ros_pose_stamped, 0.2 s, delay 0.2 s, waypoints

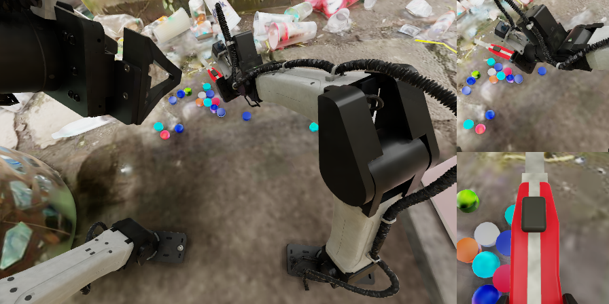R 480 66 85, 55 44 -71, 63 -78 0, 35. L 222 121 408, 67 -33 -67, -44 -90 0, 94. Camera 57 -2 557, 38 7 -92, 9 -100 -4
right_pose: {position: {x: 0.4802, y: 0.0660, z: 0.0855}, orientation: {x: -0.872, y: -0.311, z: -0.358, w: 0.125}}
right_gripper: {position: 0.0352}
left_pose: {position: {x: 0.2223, y: 0.1210, z: 0.4083}, orientation: {x: 0.890, y: -0.208, z: 0.396, w: 0.091}}
left_gripper: {position: 0.0940}

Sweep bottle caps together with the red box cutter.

right_pose: {position: {x: 0.4741, y: 0.0647, z: 0.0914}, orientation: {x: -0.871, y: -0.321, z: -0.347, w: 0.131}}
right_gripper: {position: 0.0000}
left_pose: {position: {x: 0.2222, y: 0.1218, z: 0.4124}, orientation: {x: 0.886, y: -0.207, z: 0.405, w: 0.091}}
